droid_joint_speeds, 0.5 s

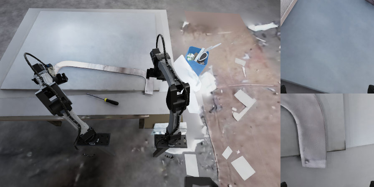R joints 15 112 104 -76 2 21, 384 -150 144, 11 -1 -99, -10 -100 0, 93. L joints 42 112 86 -38 18 15, 380 524 96, 51 5 -86, 35 -93 15, 93. Camera -181 -32 989, 47 -1 -88, 2 -100 2

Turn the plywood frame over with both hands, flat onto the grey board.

[0.04, 0.20, 0.14, -0.03, -0.02, 0.06, 0.00, 0.19, 0.43, 0.53, -0.06, 0.32, 0.46, 0.00]
